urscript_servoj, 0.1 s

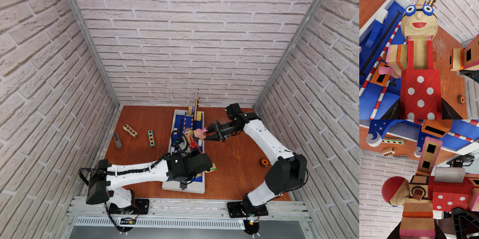R joints 11 93 85 -63 -58 101, 286 -77 258, -7 87 -49, -97 -17 -16, 31. L joints -75 85 72 -40 -44 -87, 209 -19 230, 77 -24 -59, 19 -80 57, 46. Camera -118 50 890, 63 1 -78, 2 -100 1
servoj([0.2004, 1.6191, 1.4752, -1.0970, -1.0206, 1.7611]) # right
rq_move(168) # right
servoj([-1.3110, 1.4841, 1.2524, -0.6944, -0.7599, -1.5253]) # left
rq_move(127) # left

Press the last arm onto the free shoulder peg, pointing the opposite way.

servoj([0.2051, 1.6129, 1.4768, -1.0894, -1.0160, 1.7688]) # right
rq_move(255) # right
servoj([-1.3024, 1.4968, 1.2825, -0.6855, -0.6872, -1.5404]) # left
rq_move(255) # left
